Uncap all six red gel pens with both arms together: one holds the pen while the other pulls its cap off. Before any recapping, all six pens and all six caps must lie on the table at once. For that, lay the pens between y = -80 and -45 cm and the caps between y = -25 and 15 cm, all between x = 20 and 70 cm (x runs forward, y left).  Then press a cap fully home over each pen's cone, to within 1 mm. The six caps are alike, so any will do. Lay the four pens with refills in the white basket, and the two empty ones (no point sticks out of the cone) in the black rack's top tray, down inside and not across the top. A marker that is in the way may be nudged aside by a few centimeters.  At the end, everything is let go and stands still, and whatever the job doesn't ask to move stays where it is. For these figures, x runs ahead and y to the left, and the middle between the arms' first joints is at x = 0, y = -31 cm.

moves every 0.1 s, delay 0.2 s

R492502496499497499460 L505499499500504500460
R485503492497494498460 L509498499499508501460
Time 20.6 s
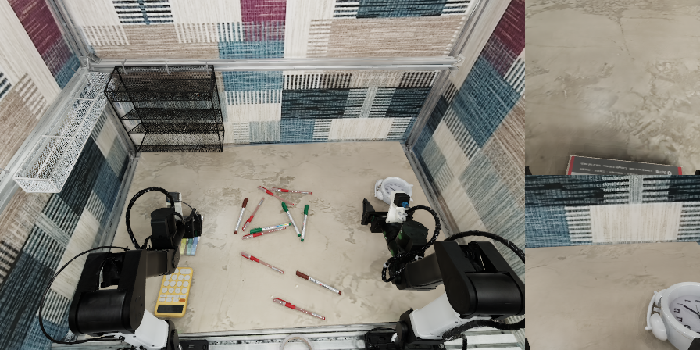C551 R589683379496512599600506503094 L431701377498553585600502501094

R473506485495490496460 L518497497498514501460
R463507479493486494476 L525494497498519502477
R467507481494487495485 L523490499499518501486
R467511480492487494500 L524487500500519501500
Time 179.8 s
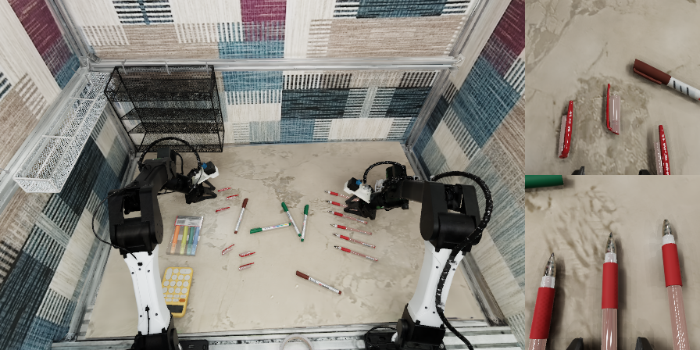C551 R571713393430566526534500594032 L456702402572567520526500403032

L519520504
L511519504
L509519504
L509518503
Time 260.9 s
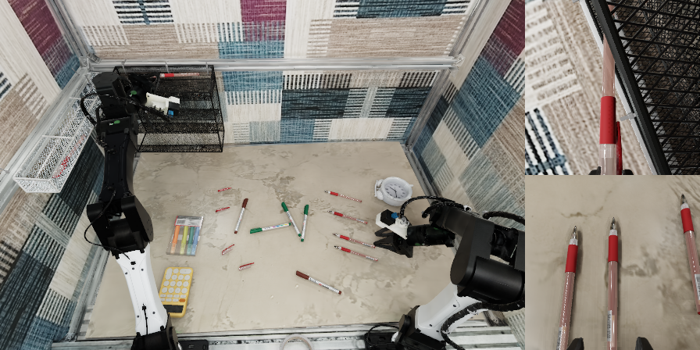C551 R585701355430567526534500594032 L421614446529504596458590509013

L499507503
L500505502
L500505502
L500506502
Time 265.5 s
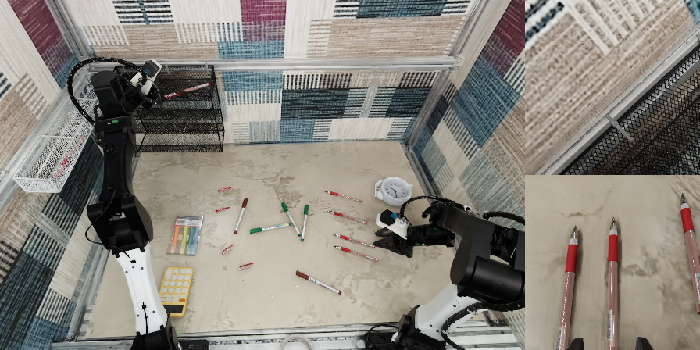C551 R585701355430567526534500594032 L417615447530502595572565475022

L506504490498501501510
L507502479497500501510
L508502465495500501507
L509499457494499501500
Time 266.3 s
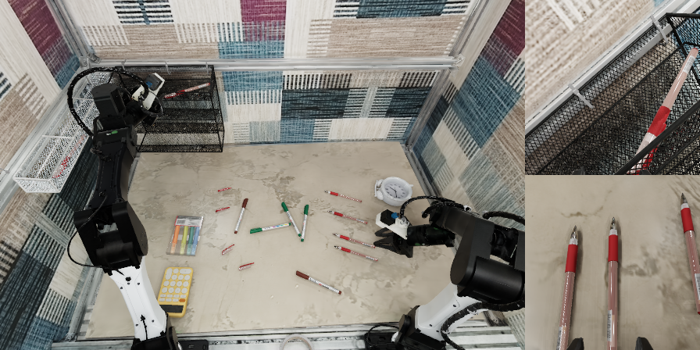C551 R585701355430567526534500594032 L421627433531518593575556464032

L515474455504502505500
L517471458505503505500
L518476461505504505500
L513470472508503505500
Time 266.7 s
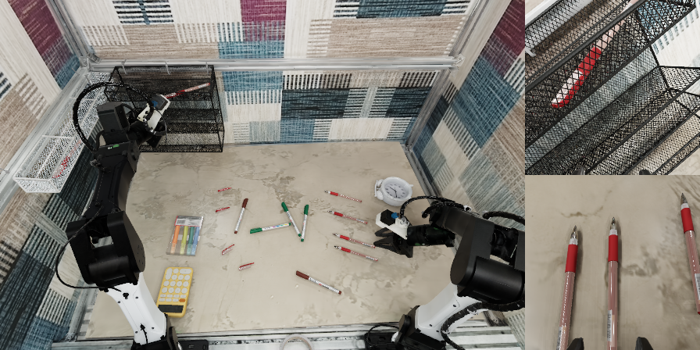C551 R585701355430567526534500594032 L424638422532532589576548456032

L513474473507503505500
L513477472506504504500
L516482466504504504500
L512472474507504504500
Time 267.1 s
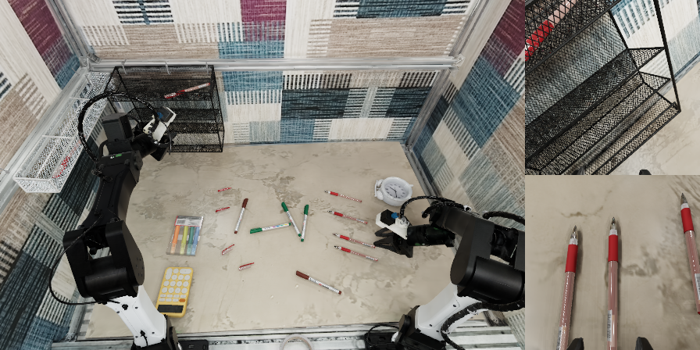C551 R585701355430567526534500594032 L429646414535540585575542449032

L513473475508504504500
L513477475507504504500
L516487470504505503500
L512477478507504504500
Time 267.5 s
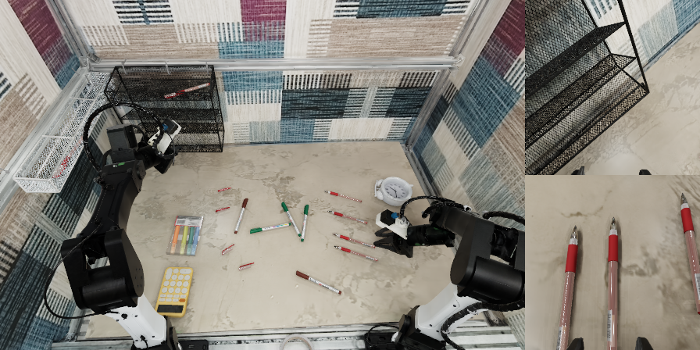C551 R585701355430567526534500594032 L432653406537547580575536444032

L512478479507505504500
L513480477507505503500
L516487472505506503500
L512480480508505503500
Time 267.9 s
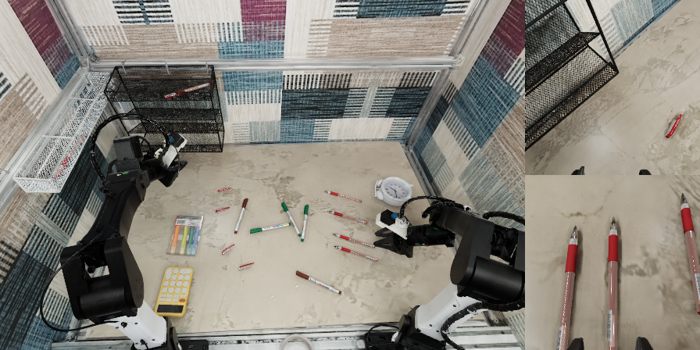C551 R585701355430567526534500594032 L436661399540554574574529439032

L512480481508506503500
L513482479508507503500
L516488473506508502500
L513481481508507503500
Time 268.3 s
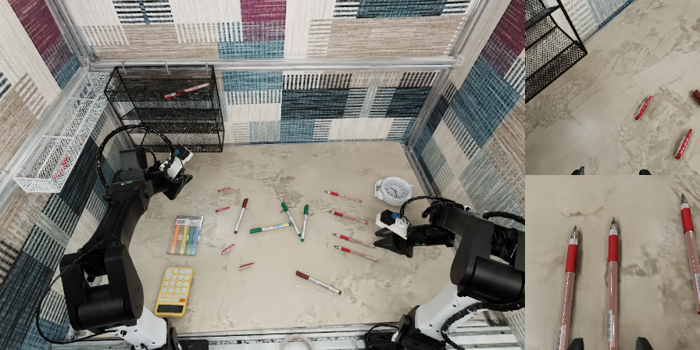C551 R585701355430567526534500594032 L440668391543560568572522434032

L513482482509508502500
L514484481509509502500
L517491475507510502500
L514483483509509502500
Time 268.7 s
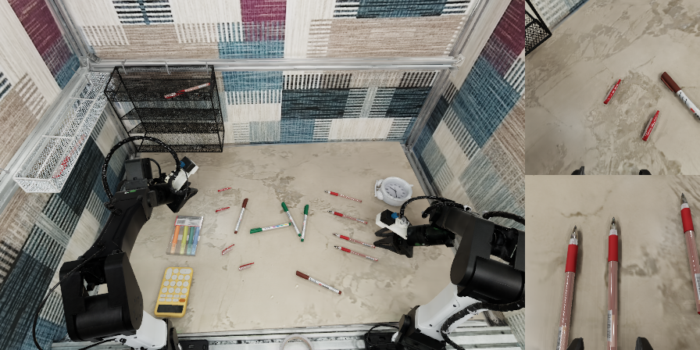C551 R585701355430567526534500594032 L444675382548564561569515429032

L514483483510510502500
L514485481510510501500
L518492475509512501500
L514486484510510501500
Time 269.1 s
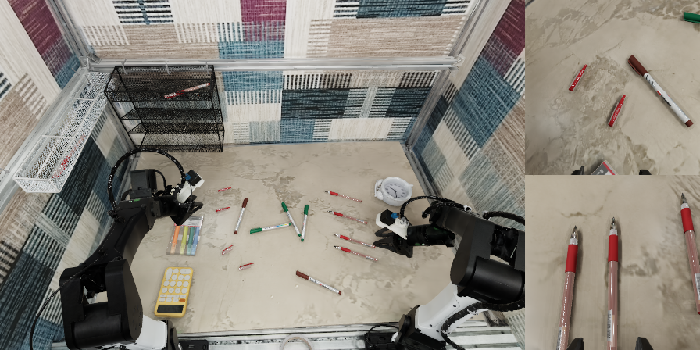C551 R585701355430567526534500594032 L449681374552567553564510424032

L514486484511511501500
L515487483511512500500
L519493476510514500500
L515488485511511500500
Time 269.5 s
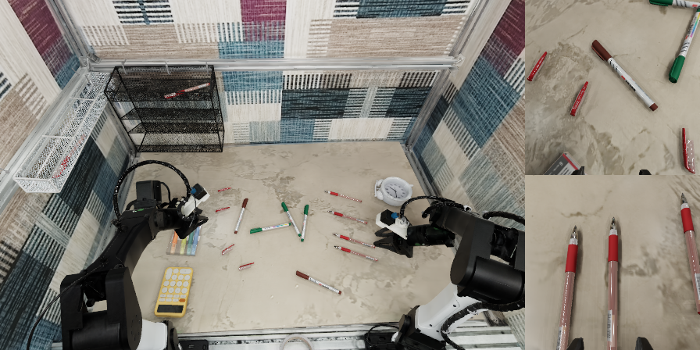C551 R585701355430567526534500594032 L453686365557569545558505419032

L515489485511511500500
L515490484511512500500
L518495477510514499500
L514490486511511499500
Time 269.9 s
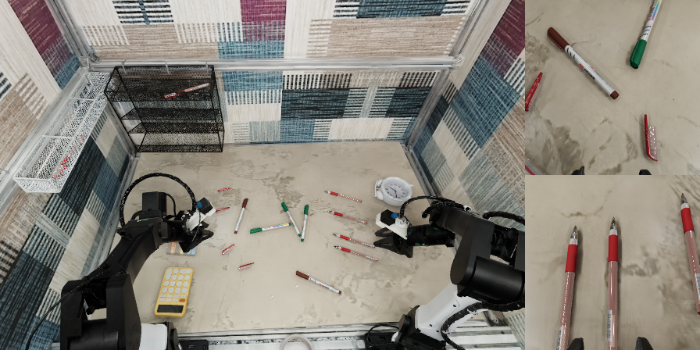C551 R585701355430567526534500594032 L458692356561570537551500414032

L514492486511511499500
L516493485511512498500
L518497481510513498500
L514493488511511498500
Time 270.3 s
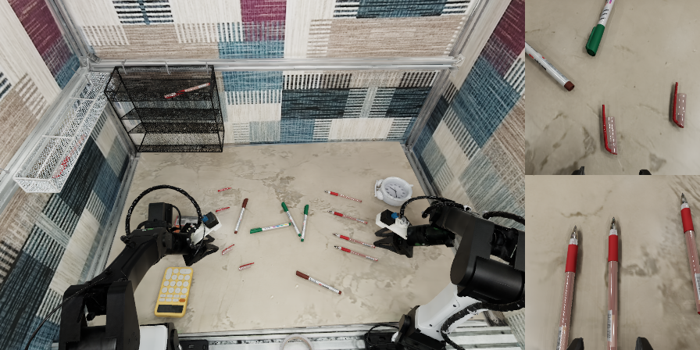C551 R585701355430567526534500594032 L463698347565571527543495410032

L512491493512510498500
L511489497513509498500
L511489497512509498500
L510488500513508497500
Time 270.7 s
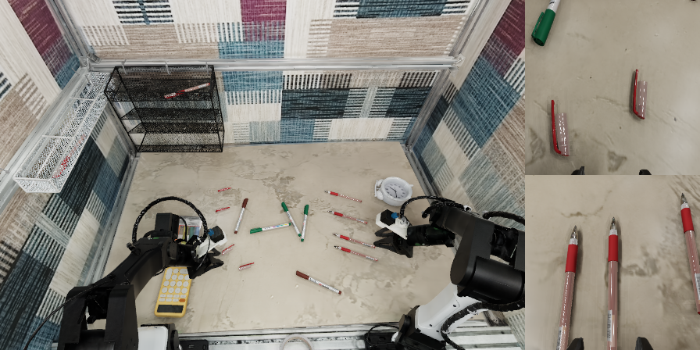C551 R585701355430567526534500594032 L466702339568571519535491407032

L509487503513507497500
L508486505513506497500
L507485507514506497500
L507485509514505497500
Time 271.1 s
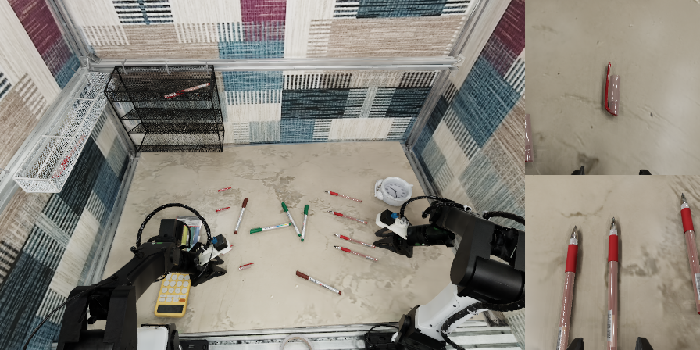C551 R585701355430567526534500594032 L469705334569571514531488406032

L507485508514505497500
L508486508514505497500
L506484511514504497500
L505482514515504497500
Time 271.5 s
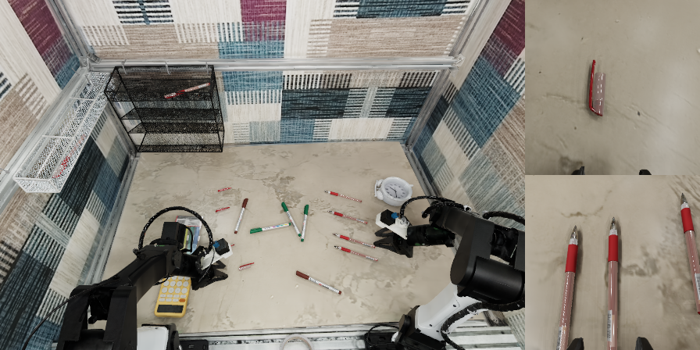C551 R585701355430567526534500594032 L470706332570571511528487405032

L504481516515503497500
L504481516515503497500
L504481515515503497500
L504481515514503497500
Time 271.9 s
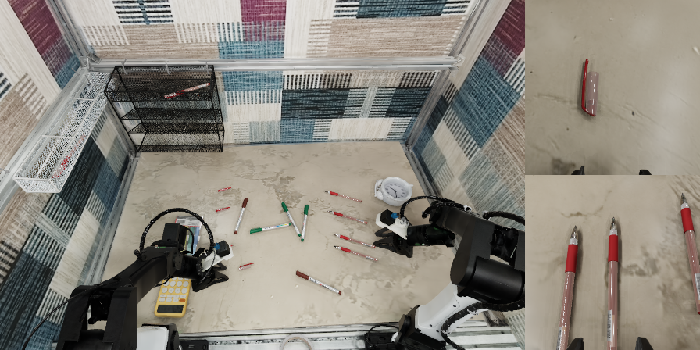C551 R585701355430567526534500594032 L470707331570571511528487405032

L503483513512503498500
L502489510508502499500
L501493507505501499500
L501495506503500500500
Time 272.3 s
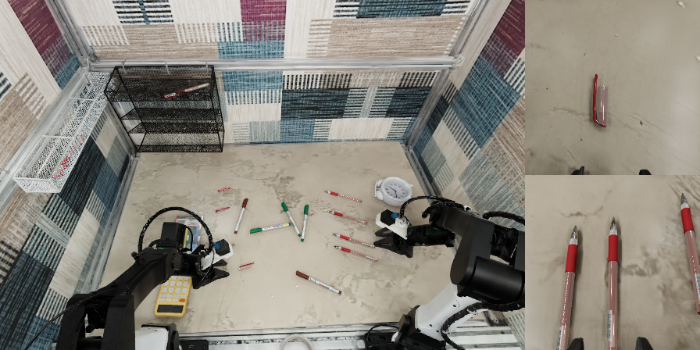C551 R585701355430567526534500594032 L471703334571568516525496403032

L500496505
L500497503
hold
hold
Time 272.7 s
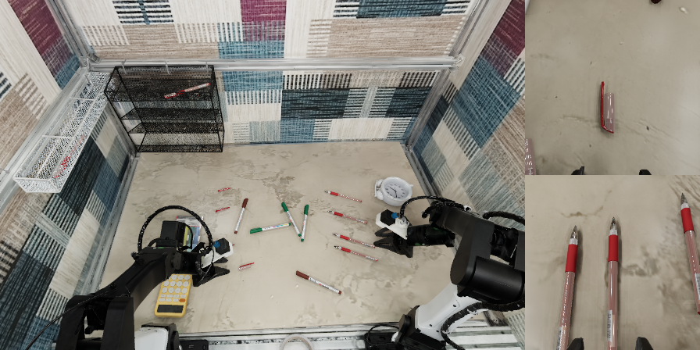C551 R585701355430567526534500594032 L471702336572567518525499403032

L499502499
L499502499
L499502499
L499502499
L499502499
L499502499
L499502499
L499502499
L499502499
L499502499
L499502499
R488507505 L512509503
R478513509 L522514506
R472516512 L528518509
R480512513 L519515511501497500500
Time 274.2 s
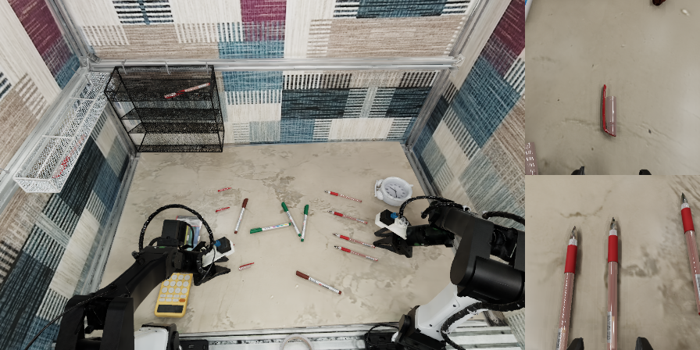C551 R582703355430567524533501594032 L475703335572568516523498403032

R488512515502503500500 L514513514503496499500
R492513513502503500500 L510512514504496499500
R491515510 L510514510503497499500
R491515509 L509513508503498500500
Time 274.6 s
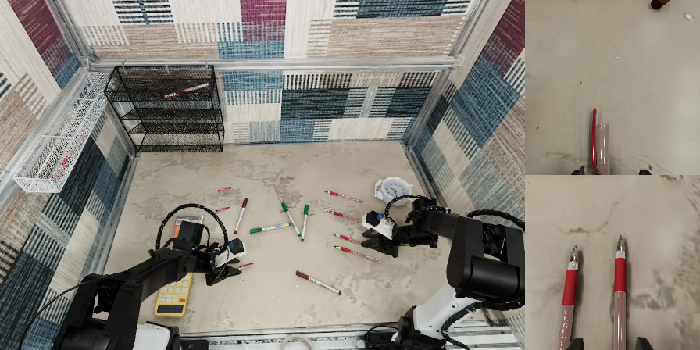C551 R576706357430567525534500594032 L480708337572568515524497403032

R494511508 L507509508503498500500
R497510507 L504508507503499500500
R499510505 L501508505503499499500
R499512504 L500510503
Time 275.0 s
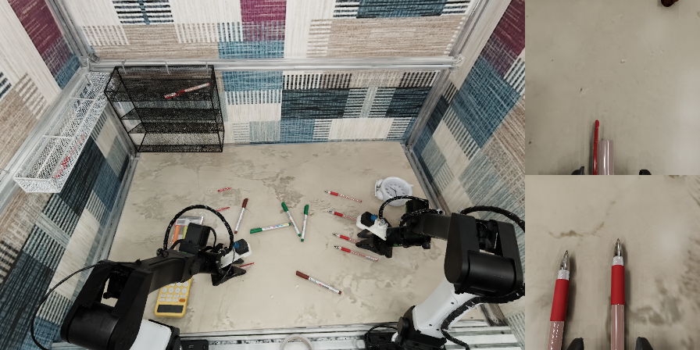C551 R574710358430567525534501594032 L483711339571568516525497403032

R499513503 L500511501
R499511503 L500509502
R499508503 L500505502
R499505502 L500503502
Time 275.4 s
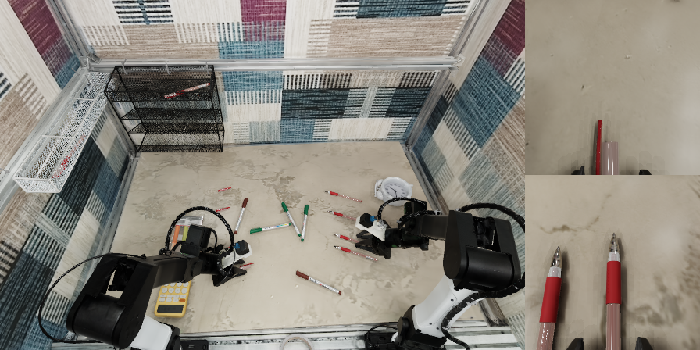C551 R574712359430567525535501594032 L483714339571568517525497403032

R498504502 L500502502
R498504501 L500502501
R498503501 L500503500
R499503501 L500503500
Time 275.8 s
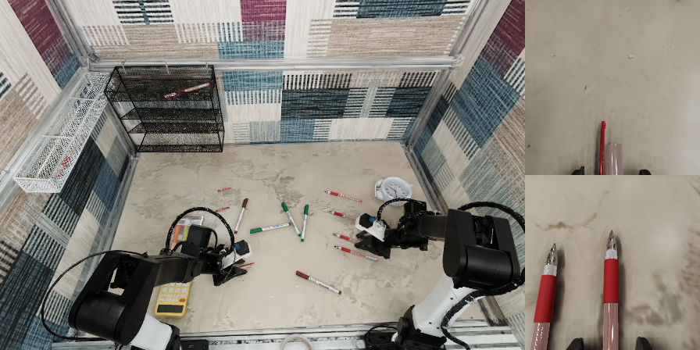C551 R574713359430567526535500594032 L483714339572568517525498403032

R500502500 L499503500
L500501500
hold
hold
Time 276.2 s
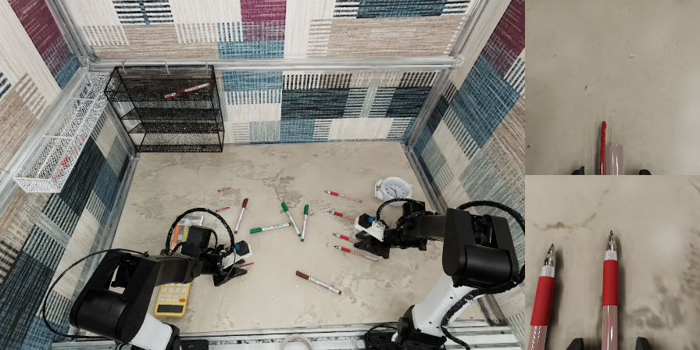C551 R574713359430567526535500594032 L483714339572567518525499403032

hold
R500499500500500499468 L499499499499500501468
R500498500500500499468 L499498499499500501468
R500496500500500499487 L499497499499500501487
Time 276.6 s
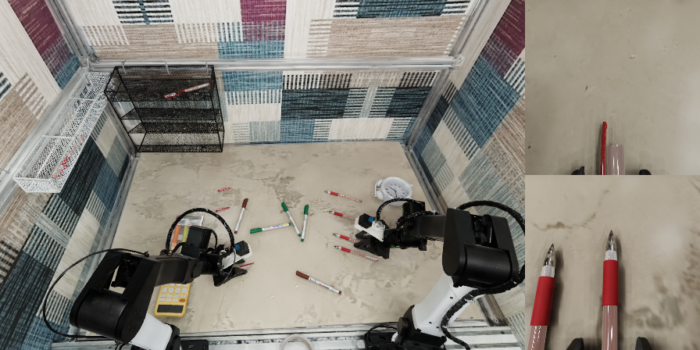C551 R573713359430567526535500594014 L483714340572567518525500403014

R501495500500500499493 L499495499499500501489
R501493500500500499493 L499494499499500501489
R501492500500500499493 L499492499500500500489
R501490500 L500489501
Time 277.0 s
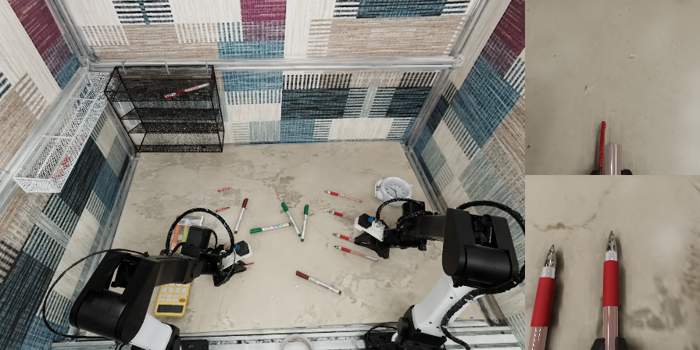C551 R573713359430567526535500594008 L483714339572567518525499403012

R501488500 L500485502
R501474501 L501469504
R501461502 L503454505503501500490
R490453501502498500493 L510455509511503501490
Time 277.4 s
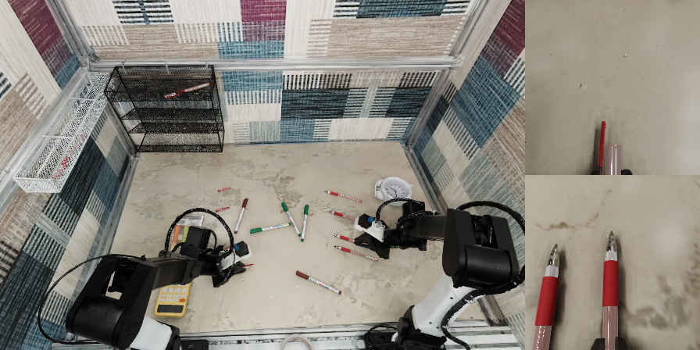C551 R573713358430567524535502594008 L482712338572568517525498403012

R478453498502495500493 L515467509517506503490
R465466490500492501493 L516486504517507505490
R460477487499491501493 L515492508519506505490
R465484490499492501493 L512491513520505504490
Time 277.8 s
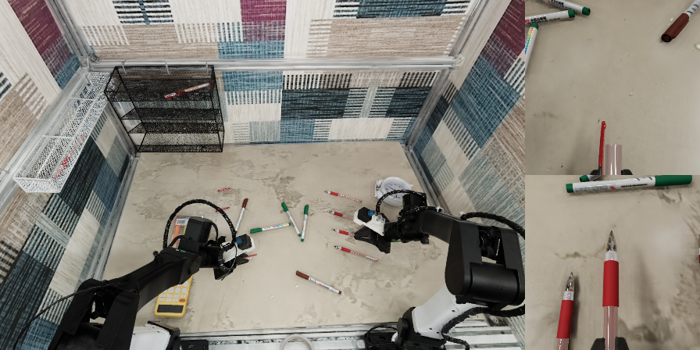C551 R567702358429567522529499596008 L487701340572566522520510403012

R465486491500493500493 L513490515522505503490
R464487491501493500493 L514488516524506502490
R466486493502493500493 L514489515523506502490
R465486494503493501493 L515490515523506502490
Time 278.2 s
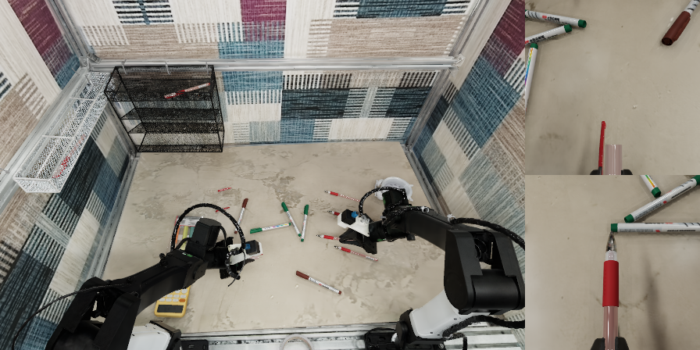C551 R554700353427568511517503598008 L491700342571565528514526404012

R466486495503493501493 L515489516523505502490
R466485496503493501493 L515489515522505502490
R477485501504496501493 L510489513518504502490
R481485505505498501493 L509489513517503501490
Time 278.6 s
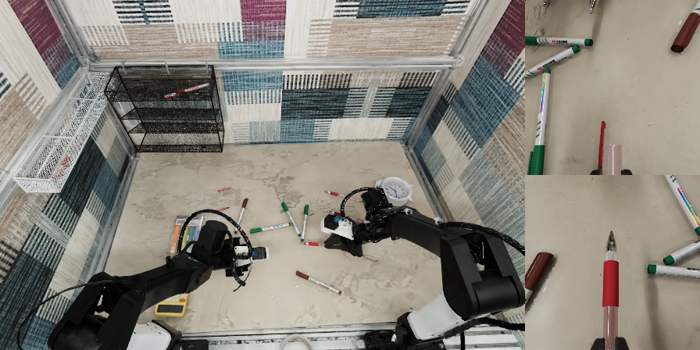C551 R543699347427568501506505600008 L495700344571561534507542410012

R483484508505498501493 L508490511515503501490
R481484507505497502493 L509491509514503501490
R482484508505498502493 L508491508512503501490
R486487507505498502493 L507491508511502500490
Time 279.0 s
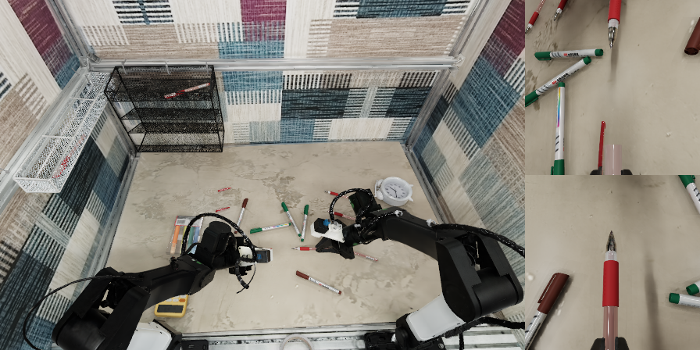C551 R537698346427568498502505600008 L497699346571558539504552415012

R488488507504499502493 L506492507510502500490
R488488508504499502493 L506492506510502500490
R488488508504499502493 L506492506509502500490
R487488508504498502493 L506492506509502500490
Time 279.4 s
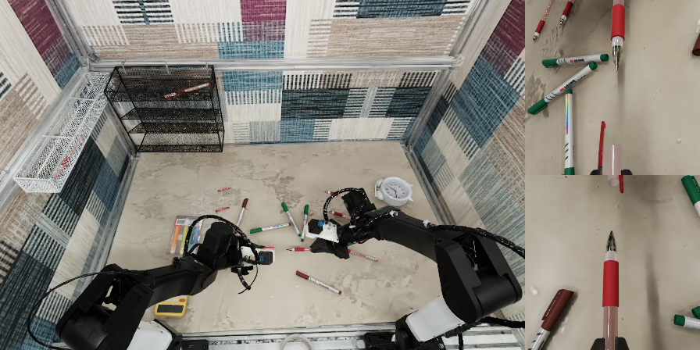C551 R534698345427568497500504600008 L498698347572557541502557418012

R490489508504499502493 L505492505508502500490
R493489509504499502493 L504493504507502500490
R495489509504500502493 L503493504506501500490
R496489509504500502493 L503494503505501500490
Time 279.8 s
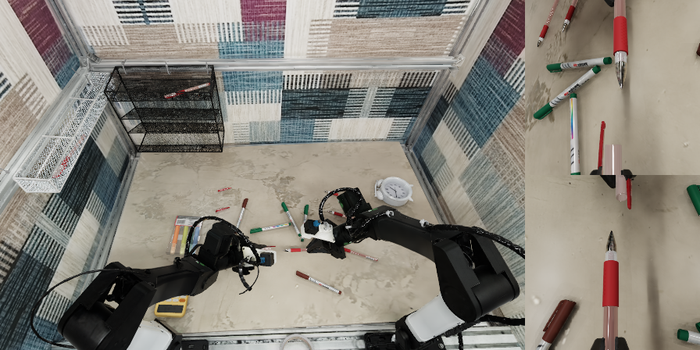C551 R532697344427568496498504600008 L499698348572555542501560420012

R496489509504500502493 L503494503504501500490
R496490509504500502493 L502495503503501499490
R497491508504500501493 L501496502
R498494504 L501496502
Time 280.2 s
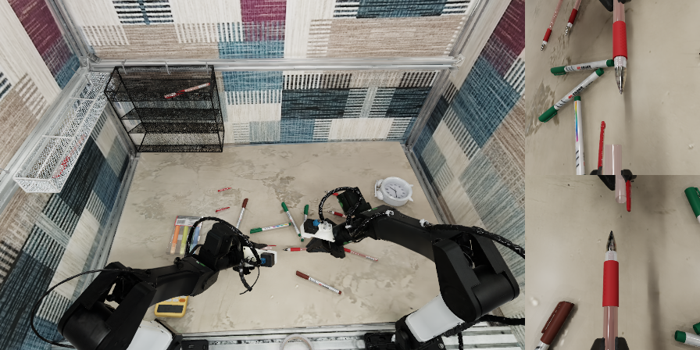C551 R531696345427568497498503600008 L500697348572554543500562422012

R499496502 L501498501
R499498501
R500498501
R500498501
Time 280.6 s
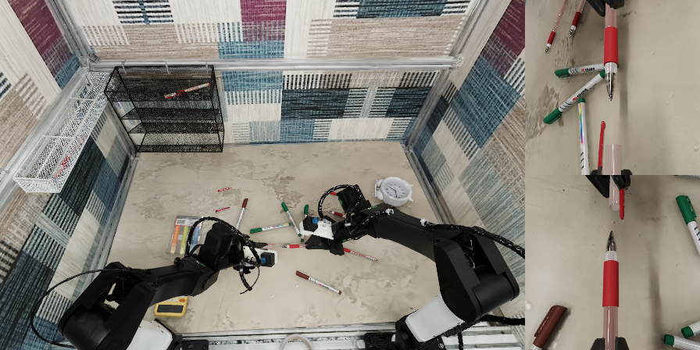C551 R531695346426568498498501600008 L500696349573553544500564423012

R500498500
R500498500
R500498500
R500498500
R500498500
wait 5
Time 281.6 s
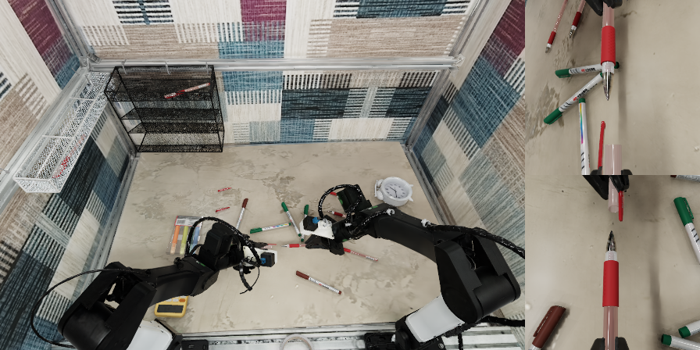C551 R530695347426567498498500600008 L500696348573553544500563423012

R497503500
R494506500499501501493
R494506500
R495508500
R495511498
R496513497
R495514496497501499493
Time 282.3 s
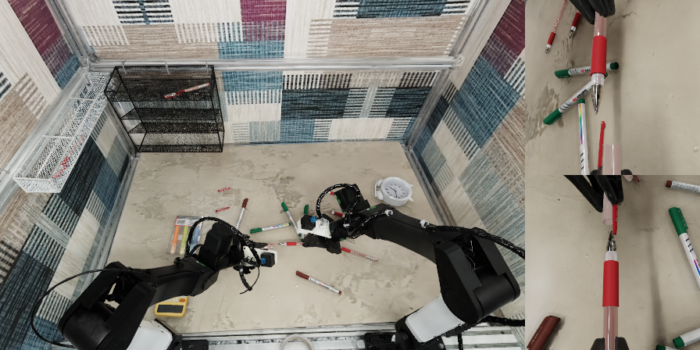C551 R528694348425566500498498600008 L500696348573553543500563423012

R495515496496501498493
R496516495496501498493
R499516495496501498493
R501515496496501498493
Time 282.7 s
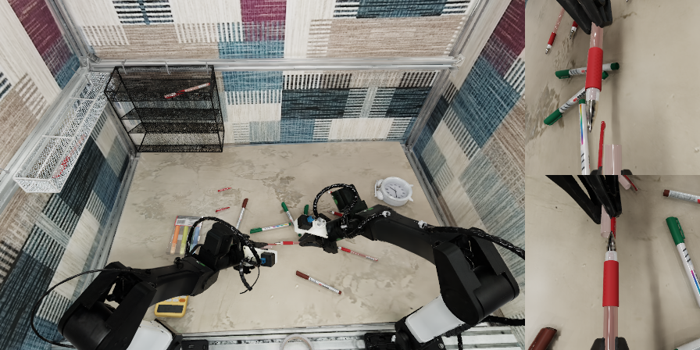C551 R525693347424565501498497600008 L500696349573553543500563423012

R503515496496501498493
R503515495495500498493
R503515495495500497493
R503515494495500497493
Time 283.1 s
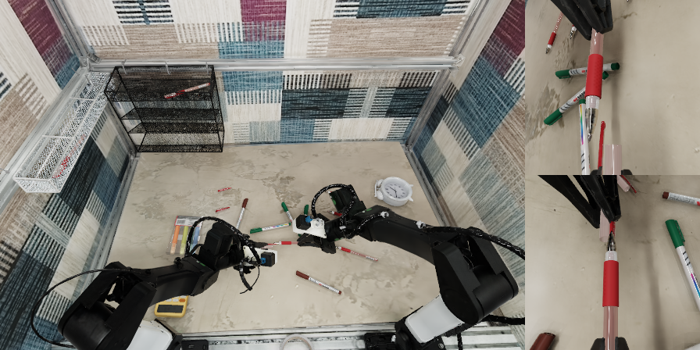C551 R525693348424565501499496600008 L500696349573553543500563423012

R503513495496500498493
R503510495497500498493
R503508495497500498493 L500497501
R503507495497500498493 L500496502
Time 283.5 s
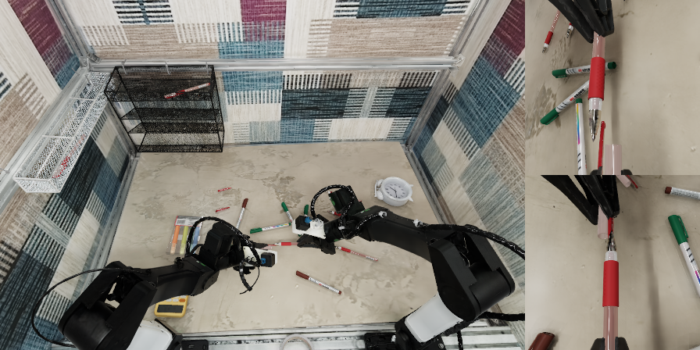C551 R525695348424565500499498600008 L500697348572554542499562422012

R503506496498500498493 L501496502
R503505496 L501495502
R502504497 L501495503
R502504497 L501495503
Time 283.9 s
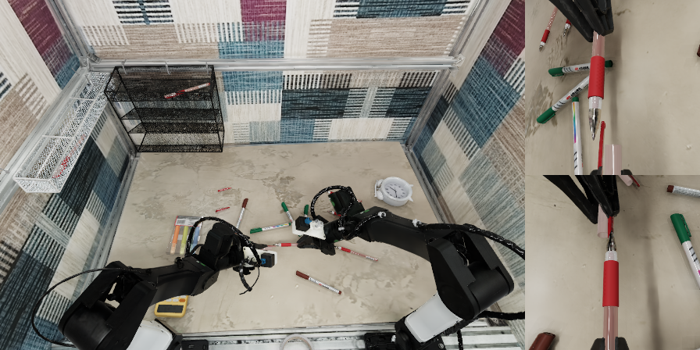C551 R525696348424565500499498600008 L500698348572555542499562421012

R502504497 L501495503
R502504497 L501495502
R502503497 L501495503
R502503498 L501495503
R502503498 L501495502
R502503498 L501495502
R502503498 L501495502
R502503497 L501495502
R502502497 L501495502
R502502497 L501495502
R500506496 L501495503
R499509494 L501495502
R497509494 L501496502
R495508495498499499493 L502495503
R493507497498499500493 L502494504503499499490
R490506498499498501493 L502493504503499499490
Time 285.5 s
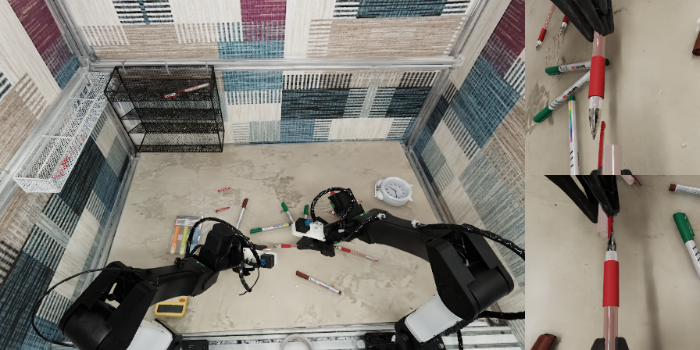C551 R524697347424565500499499600008 L500698347572556542499561421012

R488505497 L503492504503500498490
R486504496 L504491504503501498490
R488503496 L504490503503501497490
R488503496 L504491503503501497490
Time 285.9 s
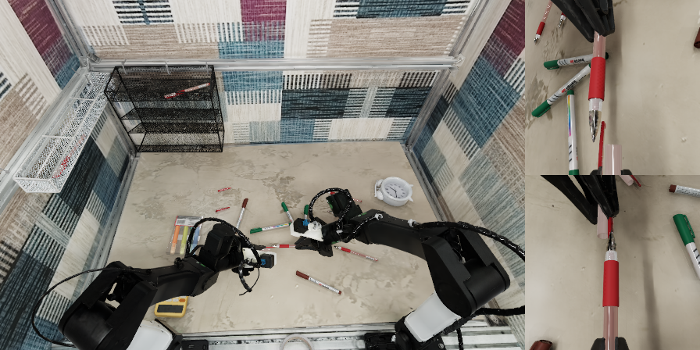C551 R522698347424564500499498600008 L499699348570557543499561421012

R488503496 L504491503503501497490
R489503496 L504491503503501497490
R489503496 L504491503503501498490
R488504496498498499493 L504492503503501498490
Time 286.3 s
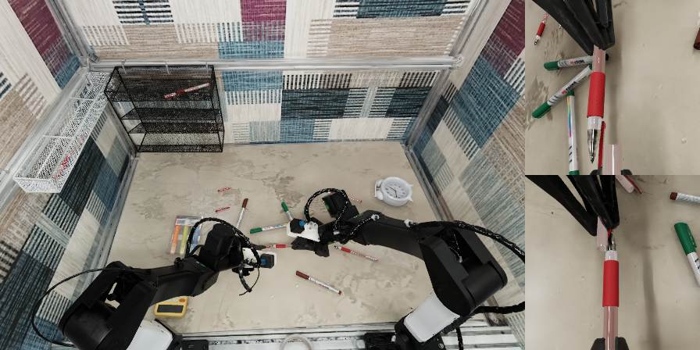C551 R520698347423564500498497600008 L499699348571557543499561421012

R488504496498498499493 L504492503503501498490
R489503495498498500493 L504492502503501497490
R491503494 L506491501503502497490
R492503494498498500493 L506490501503502497490
